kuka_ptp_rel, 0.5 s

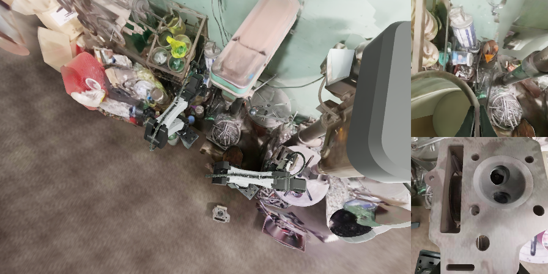R joints -56 51 56 -82 -29 -63, 147 -313 654, 50 10 -86, 17 -98 -1, 52. L joints 11 48 32 -28 -5 -10, 260 304 597, 68 23 -70, 38 -92 6, 7. Camera -171 -114 1680, 19 17 -97, 67 -74 0

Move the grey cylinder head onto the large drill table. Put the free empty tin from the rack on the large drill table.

R: PTP_REL {A1 -30.09, A2 6.34, A3 -4.66, A4 -3.10, A5 -1.28, A6 -20.70}
R: GRIP(10.7)
L: PTP_REL {A1 -20.05, A2 -22.04, A3 -9.28, A4 -16.12, A5 6.13, A6 6.24}
L: GRIP(0.0)
